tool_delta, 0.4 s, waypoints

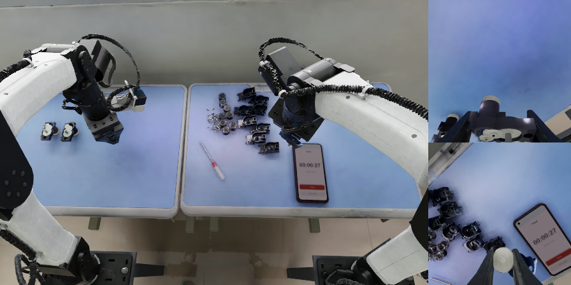R 165 603 318, 16 96 25, 78 3 -62, 21. L -293 635 327, -4 100 -9, 52 -6 -85, 60. Camera 711, -4 91 41, 100 4 0

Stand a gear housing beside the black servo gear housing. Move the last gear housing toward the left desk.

R408397476514467520479 L460441495515500568490
